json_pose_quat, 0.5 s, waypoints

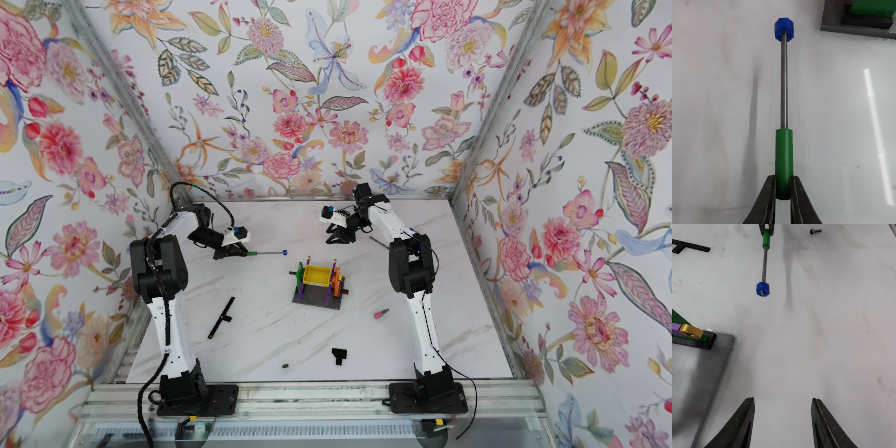R 481 -43 105, -1 77 -64, 100 0 -1, 42. L 444 264 60, 4 -67 -74, -100 -2 -4, 12. Camera -120 -61 901, 64 0 -77, -1 -100 0
{"right": {"position": [0.481, -0.043, 0.105], "rotation": [0.301, -0.642, -0.640, -0.296], "gripper": 0.042}, "left": {"position": [0.444, 0.264, 0.060], "rotation": [0.237, 0.662, -0.659, 0.268], "gripper": 0.012}}

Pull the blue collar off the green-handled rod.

{"right": {"position": [0.482, -0.043, 0.105], "rotation": [0.301, -0.641, -0.640, -0.297]}, "left": {"position": [0.480, 0.172, 0.075], "rotation": [0.250, 0.657, -0.664, 0.253], "gripper": 0.000}}
